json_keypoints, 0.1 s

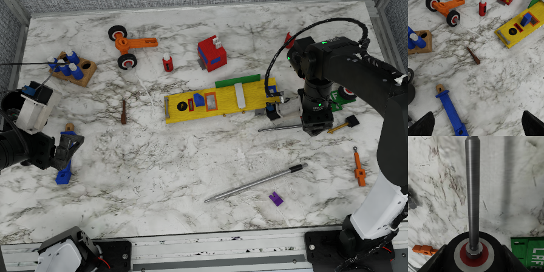R 295 -259 58, -15 -19 -97, 99 -4 -15, 55. L 238 313 212, 57 -34 -75, -50 -86 1, 91. Camera -24 27 790, 38 -1 -93, -5 -100 -1
{"right": {"points": [313.2, -236.1, 174.8, 257.8, -257.4, 63.9, 332.3, -260.6, 52.9]}, "left": {"points": [169.8, 353.2, 301.9, 210.3, 264.9, 212.3, 266.1, 360.8, 211.7]}}

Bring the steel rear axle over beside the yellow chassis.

{"right": {"points": [316.0, -228.6, 170.6, 284.5, -249.8, 55.4, 319.6, -251.2, 51.5]}, "left": {"points": [169.7, 353.1, 302.0, 210.3, 264.8, 212.4, 265.9, 360.8, 211.7]}}
